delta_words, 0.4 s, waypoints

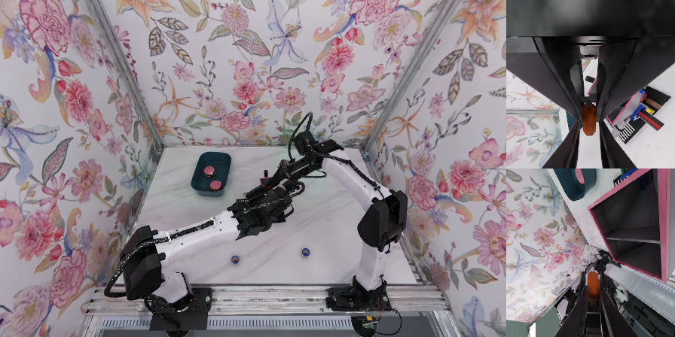R 68 627 436, -82 53 -21, 57 71 -42, 15. L 41 641 423, 7 48 88, 56 71 -43, 27. Camera 882, 1 77 63, 100 -1 0

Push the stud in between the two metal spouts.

R near 1 tipaway 0 close 15 L left 3 up 13 near 24 tipaway 0 open 1
